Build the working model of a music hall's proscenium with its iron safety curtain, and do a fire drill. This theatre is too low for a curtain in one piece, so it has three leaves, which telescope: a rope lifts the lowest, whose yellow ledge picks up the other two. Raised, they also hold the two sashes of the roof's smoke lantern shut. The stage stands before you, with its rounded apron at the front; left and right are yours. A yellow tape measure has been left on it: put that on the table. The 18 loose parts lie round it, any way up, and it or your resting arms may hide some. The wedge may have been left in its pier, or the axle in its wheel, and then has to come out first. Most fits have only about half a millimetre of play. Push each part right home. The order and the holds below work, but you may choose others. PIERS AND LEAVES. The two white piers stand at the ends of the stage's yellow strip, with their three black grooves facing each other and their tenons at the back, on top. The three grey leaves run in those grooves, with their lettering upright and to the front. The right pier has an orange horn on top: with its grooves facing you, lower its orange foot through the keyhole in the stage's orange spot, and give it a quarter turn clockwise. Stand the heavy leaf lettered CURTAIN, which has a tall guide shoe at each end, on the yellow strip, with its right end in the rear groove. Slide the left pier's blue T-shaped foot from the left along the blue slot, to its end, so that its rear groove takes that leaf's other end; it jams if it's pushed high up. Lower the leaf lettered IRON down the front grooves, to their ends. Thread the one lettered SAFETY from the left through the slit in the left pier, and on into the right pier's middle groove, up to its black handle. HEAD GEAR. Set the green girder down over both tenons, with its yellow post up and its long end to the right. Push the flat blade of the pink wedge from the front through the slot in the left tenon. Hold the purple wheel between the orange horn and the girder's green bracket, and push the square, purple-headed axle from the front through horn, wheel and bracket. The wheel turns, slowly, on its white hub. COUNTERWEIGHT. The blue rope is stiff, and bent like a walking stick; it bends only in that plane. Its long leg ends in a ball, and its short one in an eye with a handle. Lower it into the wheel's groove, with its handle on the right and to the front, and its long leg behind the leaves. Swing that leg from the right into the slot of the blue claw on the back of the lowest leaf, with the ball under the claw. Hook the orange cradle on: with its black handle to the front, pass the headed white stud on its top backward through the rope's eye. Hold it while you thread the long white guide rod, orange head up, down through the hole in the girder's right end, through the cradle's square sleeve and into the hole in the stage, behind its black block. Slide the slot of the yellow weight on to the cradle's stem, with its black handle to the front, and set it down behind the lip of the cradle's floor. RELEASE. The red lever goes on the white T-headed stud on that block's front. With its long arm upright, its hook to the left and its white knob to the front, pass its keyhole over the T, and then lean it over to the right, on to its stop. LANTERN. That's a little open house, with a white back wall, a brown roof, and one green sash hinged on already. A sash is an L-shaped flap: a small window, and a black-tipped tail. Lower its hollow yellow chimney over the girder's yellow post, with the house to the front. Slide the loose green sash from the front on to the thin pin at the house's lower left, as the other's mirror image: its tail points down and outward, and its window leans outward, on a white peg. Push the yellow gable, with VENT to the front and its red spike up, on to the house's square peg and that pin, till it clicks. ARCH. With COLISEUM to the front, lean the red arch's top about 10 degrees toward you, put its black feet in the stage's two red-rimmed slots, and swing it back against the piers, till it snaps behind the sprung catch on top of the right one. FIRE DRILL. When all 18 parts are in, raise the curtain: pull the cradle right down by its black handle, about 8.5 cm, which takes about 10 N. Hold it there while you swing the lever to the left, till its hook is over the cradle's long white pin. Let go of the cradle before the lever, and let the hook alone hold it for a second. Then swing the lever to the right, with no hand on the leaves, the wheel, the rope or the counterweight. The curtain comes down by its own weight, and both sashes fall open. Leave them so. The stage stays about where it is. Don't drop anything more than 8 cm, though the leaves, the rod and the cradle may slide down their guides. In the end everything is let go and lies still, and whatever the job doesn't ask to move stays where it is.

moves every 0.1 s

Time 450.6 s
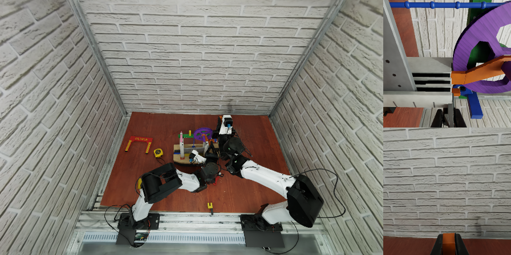C552 R539640378495484599600501505014 L531683364515501599500400501013

R501498500
hold
hold
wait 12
R499500500499500500508
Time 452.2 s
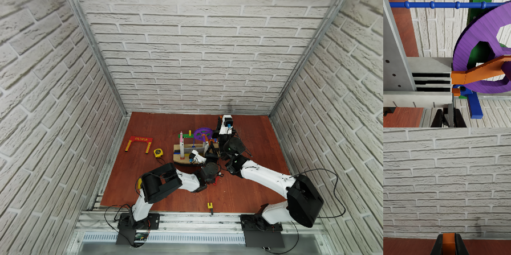C552 R539639378495483598600501505014 L531683364515501599500400501013

R498500499498500500500
R498500499
R498500499
R498500499
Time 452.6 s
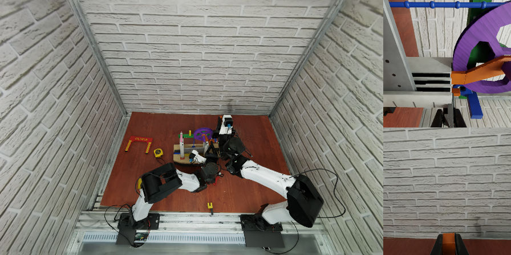C552 R539639378495484599600501505014 L531683364515501599500400501013

R498499499
hold
hold
hold
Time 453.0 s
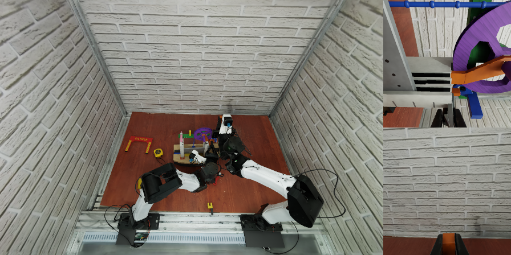C552 R539639379496485599600500504014 L531683364515501599500400501013

hold
hold
L500501500500499500516
L500501500500499500516
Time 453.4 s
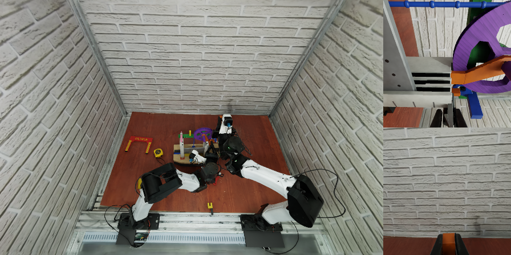C552 R539640379496485599600500504014 L531683364515501599500400501021

L499501500500499500514
R500498499
R500498499
R500498499
R500498499
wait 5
L498500489
L495500477500498501500
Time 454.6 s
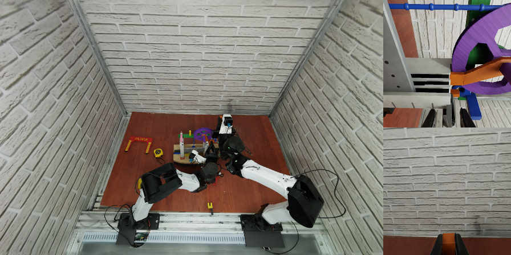C552 R539640378496485599600501504014 L531682364514500599499400500028

L496502470500502506500
L496504465499507511500
L492501473499512519500
L489499479500516525500
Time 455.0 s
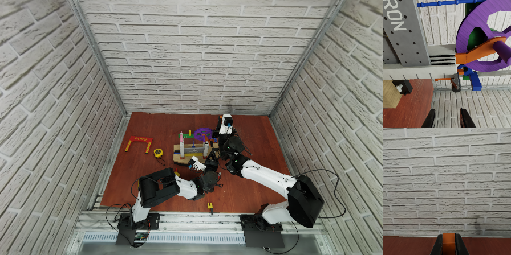C552 R539640378496485599600501504014 L530684354521503598510400501028

L486502483500522532500
L485508483500526538500
L479512483501530542500
L476514482503534544500
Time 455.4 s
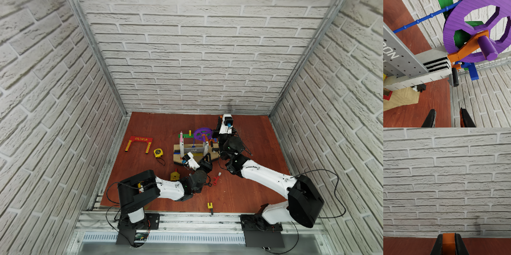C552 R539639378496485599600501504014 L523683350539511591540408494028

L471516480505537544500
L468518479507539543500
L464518476510541542500
L461518474512542540500
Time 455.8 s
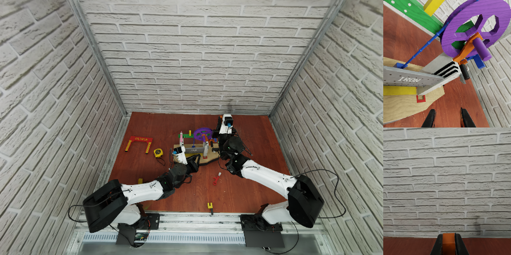C552 R539639378496485599600501504014 L509682349558522579565430472028

L457517471515542537500
L456516468517542535500
L452514467520539532500
L450511466522537529500
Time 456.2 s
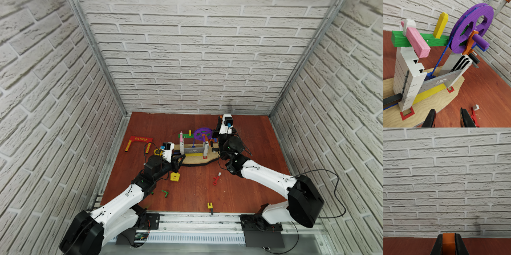C552 R539639378496485599600501504014 L492680348568527568572456446028

L446506469523531525500
L446502471523527521500
L447495476521519516500
L448485481521514511500
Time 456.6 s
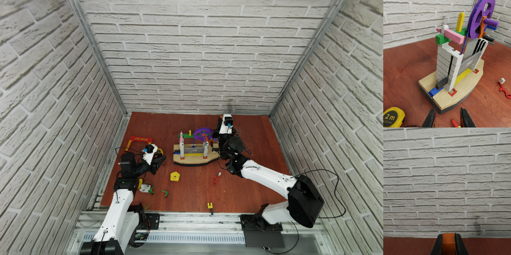C552 R539639378496485599600501504014 L467680347568530566572487432028

L452482489516506506500
L454485496511499502500
L469492497506499499500
L479496497503499498500
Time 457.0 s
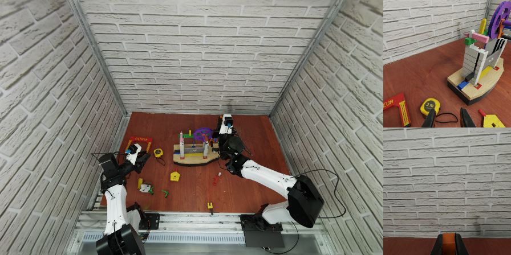C552 R539639378496485599600501504014 L447676349561526575578500437028

L494495495503503498500
L502493494503504499500
L506493494503505499500
L506494494502504498500
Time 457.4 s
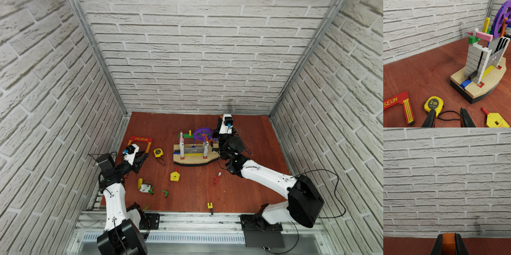C552 R539639378496485599600501504014 L445676349560525576578501437028

L506494494502504498500
L505494495502504498500
L504495495501503498500
L503496497
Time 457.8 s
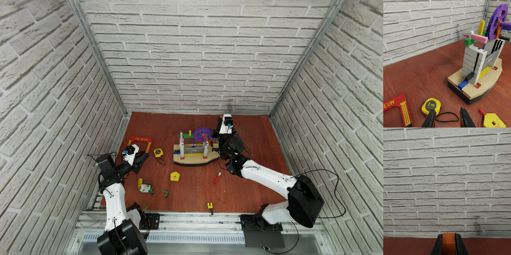C552 R539639378496485599600501504014 L446675348563523574576500435028

L502498498
hold
hold
hold
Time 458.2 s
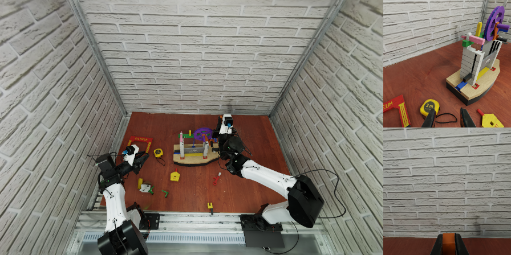C552 R539639378496485599600501504014 L446675347564523574576500435028

hold
R500504500
R499508500
R499511500
R499513501
R498516502
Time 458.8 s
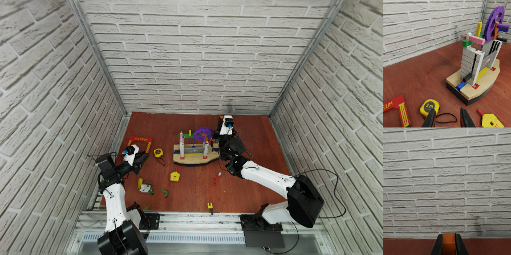C552 R539640378496483599600502504014 L446675347564523574576500435028

R498519502
R497518503498500497500
R496521504497500497500
R495524505496500496500
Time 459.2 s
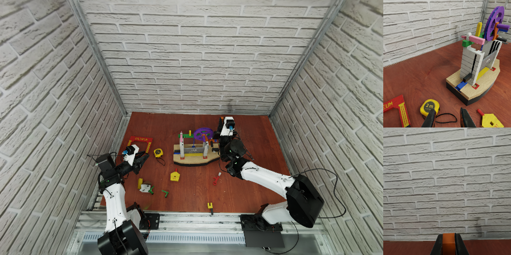C552 R540640377497480598600504504014 L446675347564523574576500435028

R495524506496500496500
R495527506495500495500
R494530506495499495500
R494531506494499495500
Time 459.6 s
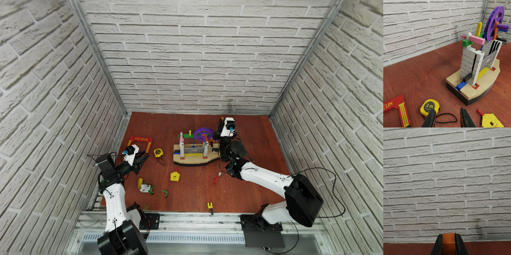C552 R540640377497478598600505504014 L446675347564523574576500435028

R494531507493500495500
R494531508493500494500
R494531508492500494500
R494531508492500494500
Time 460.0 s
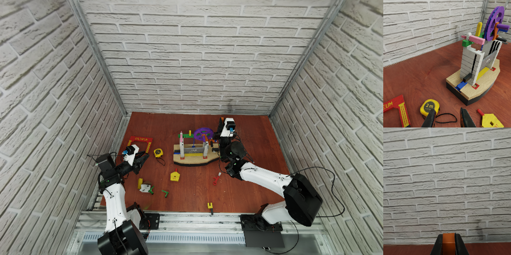C552 R540640376497477597600505504014 L446675347564523574576500435028

R494531508492500494500
R494530507492500494500
R495529507492500494500
R495528506491500494500
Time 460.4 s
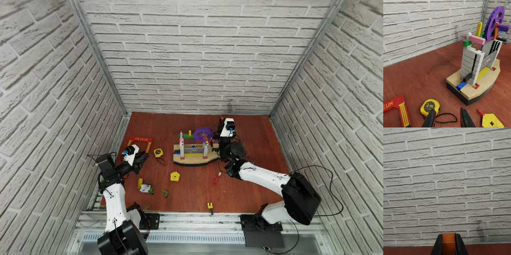C552 R540640377497476597600506504014 L446675347564523574576500435028

R495528506491500494500
R495528506491500494500
R496527505491500494500
R496526505491500494500
R496526505492500494500
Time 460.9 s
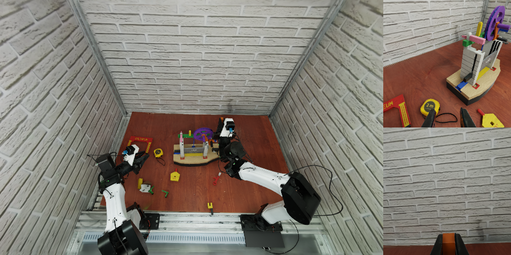C552 R540641377497476597600506504014 L446675347563523574576500435028

R496525505492500494500
R496524504492500494500
R500497500
R504476497506500505500
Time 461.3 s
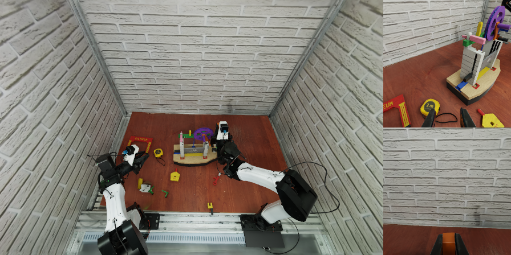C552 R538654379495490599600497505014 L446675347563523574576500435028

R504477497506500504500
R504477497506500504500
R504477497506500504500
R503478497506500504500
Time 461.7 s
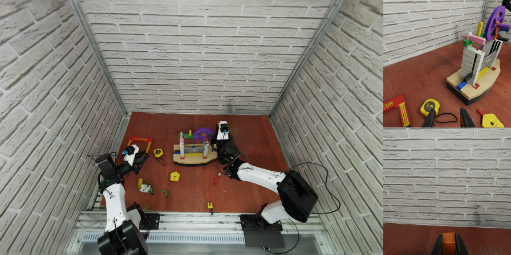C552 R538654379495490599600497505014 L446675347563523574576500435028

R503478498506500505500
R502479498506500505500
R502480498506501505500
R502482498505500504500
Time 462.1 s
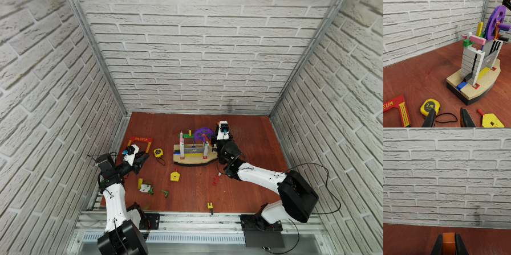C552 R538653379495490599600497505014 L446675347563523574576500435028

R503482498505501504500
R503483498505501504500
R502483498505500504500
R502484498505500504500
R502488499504500503500
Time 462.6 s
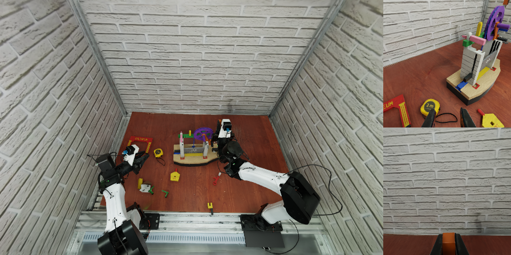C552 R539644378496481598600503504014 L446675347563523574576500435028

R499508501
R495524505494500495500
R500500500500500500500
R500500500
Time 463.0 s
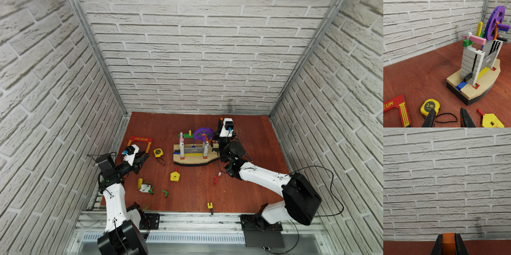C552 R540642377497479598600504504014 L446675347563523574576500435028

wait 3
R499500501499500499500
R498499502498500498500
R497498503497500497500
R496498503496500496500
R497498503497500497500
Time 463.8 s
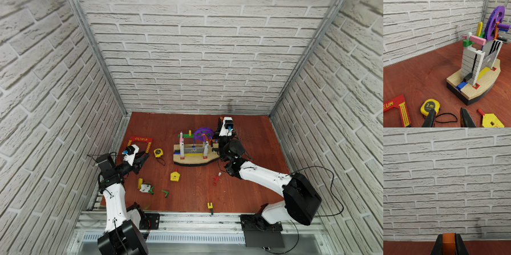C552 R539641378497480598600503504014 L446675347563523574576500435028

R498501502497499497500
R499504501497499497500
R498504500497499497500
R497504500497499497500
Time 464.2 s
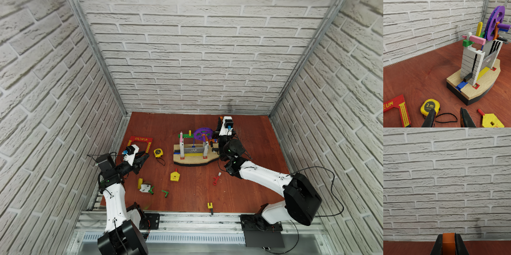C552 R539640378497481598600502504014 L446675347563523574576500435028

R498504500498499498500
R499504501
R499504501
R499504500
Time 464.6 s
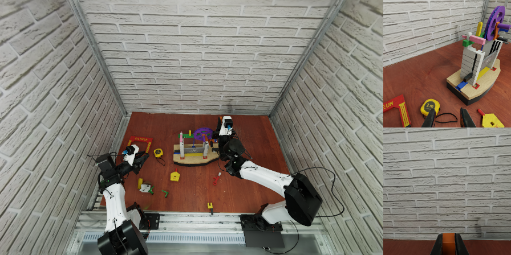C552 R539641378496481598600501504014 L446675347563523574576500435028

R499504500
R500503500
R500503500
R500503500
R500503500
R501503501
R501503500
R500503500
R500503500
R500502500
R500502500
R500502500499500499514
R500502500499500499506
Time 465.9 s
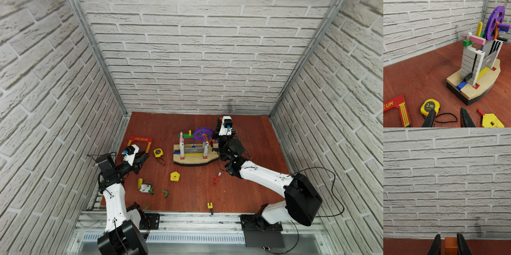C552 R539641378496482598600500505021 L446675347563523574576500435028

hold
hold
hold
hold
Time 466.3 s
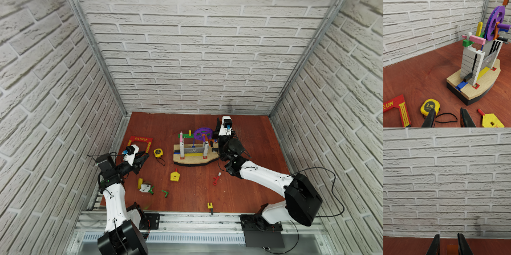C552 R539641378496483598600500505020 L446675347563523574576500435028

hold
R501507500
R501516500
R500522501
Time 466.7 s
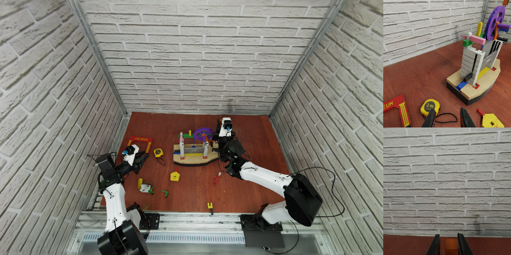C552 R539644378495484599600499505020 L446675347563523574576500435028

R499522501
R497523503
R496526503500500501500
R496526503
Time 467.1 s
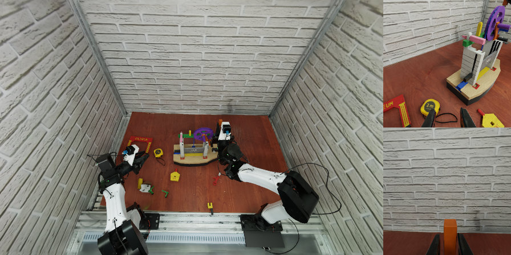C552 R539651377495484599600499505020 L446675347563523574576500435028

R497525503
R499518503
R499516503
R498513502
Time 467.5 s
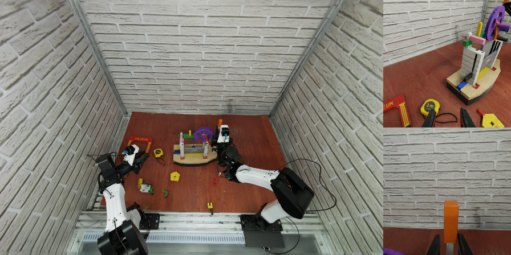C552 R539656378495484599600499505020 L446675347563523574576500435028

R498515502
R498516502
R498515502
R498514502
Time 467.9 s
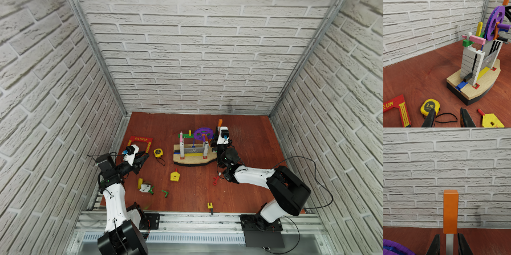C552 R539659378495484599600499505020 L446675347563523574576500435028

R498514502
R499514503
R499512503
R498509502
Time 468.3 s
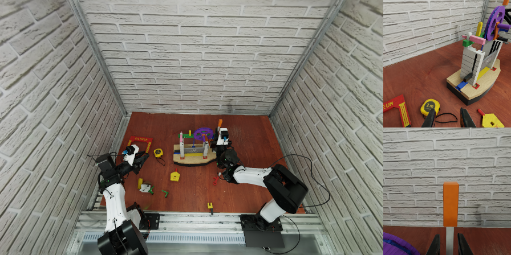C552 R539661378496483598600500505020 L446675347563523574576500435028

R498508502
R498508502
R499508503
R498509503
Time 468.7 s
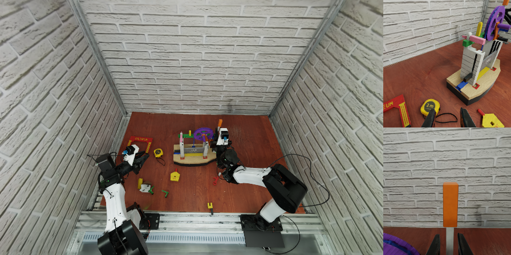C552 R539662378496483598600500505020 L446675347563523574576500435028

R498508502
R499504501
hold
hold
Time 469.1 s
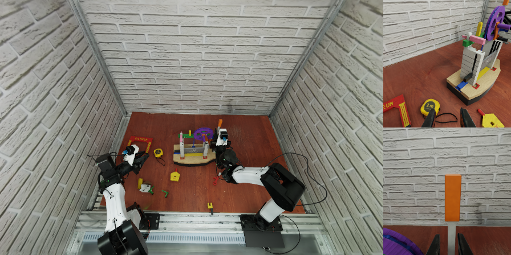C552 R539663378495483599600500505020 L446675347563523574576500435028

hold
hold
hold
R500501500499500500508
R500501500499500500508
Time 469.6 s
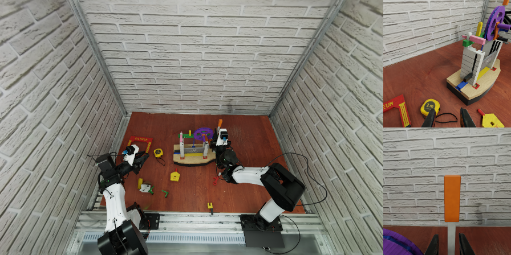C552 R539663378496483598600501505025 L446675347563523574576500435028

R500501500499500500505
hold
hold
hold
R501494499500501500500
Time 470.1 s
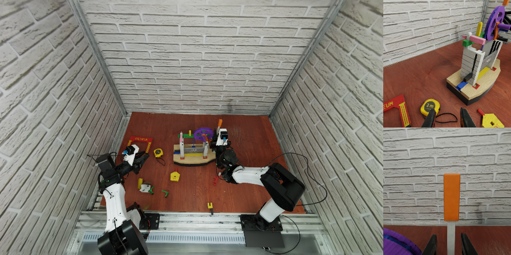C552 R539663378496484599600501505028 L446675347563523574576500435028

R502487499500501501500
R502481499
R503473499501502503500
R502469499502502504500
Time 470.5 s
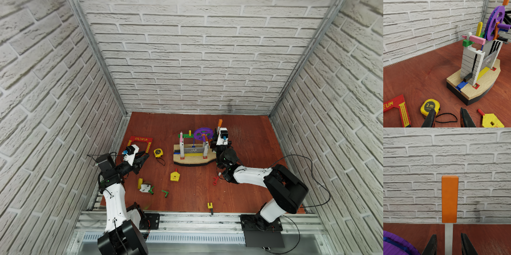C552 R539662378497486599600500503028 L446675347563523574576500435028

R502468500503502504500
R501471499503501503500
R501473499502501502500
R500477499502500502500
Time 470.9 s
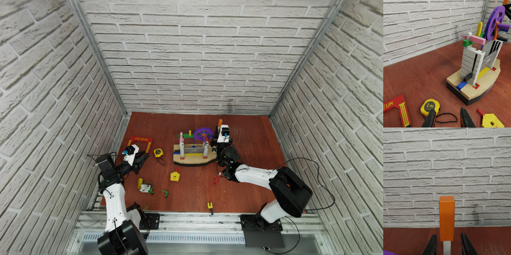C552 R540657378498486599600501502028 L446675347563523574576500435028

R500480499503500503500
R500483499503500503500
R500485499503500503500
R500485499503500503500
R500484499503500503500
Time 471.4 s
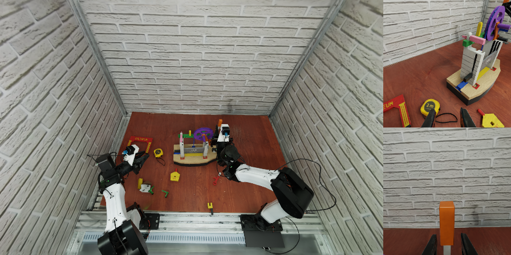C552 R540656379499486599600501502028 L446675347563523574576500435028

R500485498503500503500
R500488498502500502500
R500494498
R499499499
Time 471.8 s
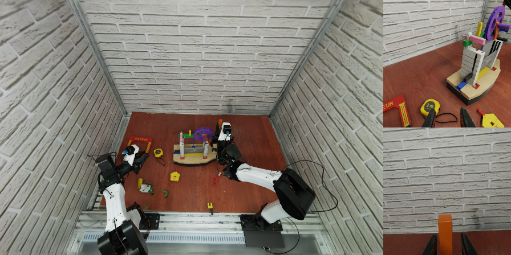C552 R540652378499483599600504501028 L446675347563523574576500435028

R498501500
R499502500
hold
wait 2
R499501500500500500495
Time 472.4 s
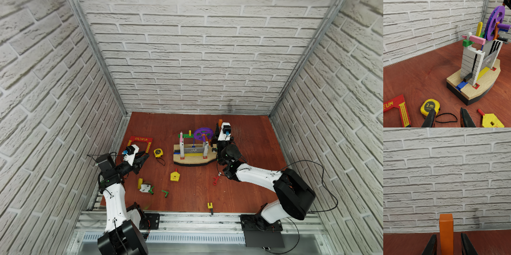C552 R540652378499484599600503501027 L446675347563523574576500435028

R499501500500500500495
R499501500500500500495
R500501500500500500495
R500501501500500500495
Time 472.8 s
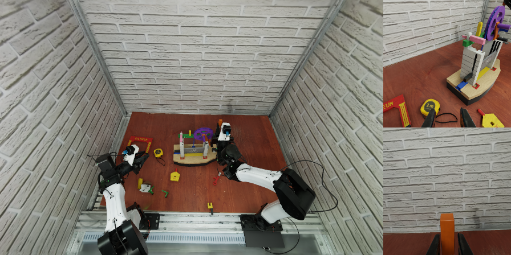C552 R540652378499484599600503502021 L446675347563523574576500435028

R500501501500500500495
R500501500500500500495
R500501501500500500495
R500501501500500500495
